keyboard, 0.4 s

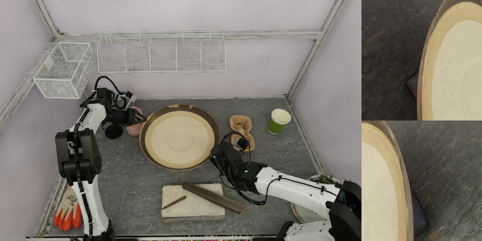R 134 739 426, -13 63 77, 68 62 -39, 39. L -186 723 593, 76 58 29, 65 -68 -34, 37. Camera 877, -1 78 63, 100 2 0

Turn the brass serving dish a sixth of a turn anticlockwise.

R> a4 f12 w15 q1 x1 L> d12 f10 w5
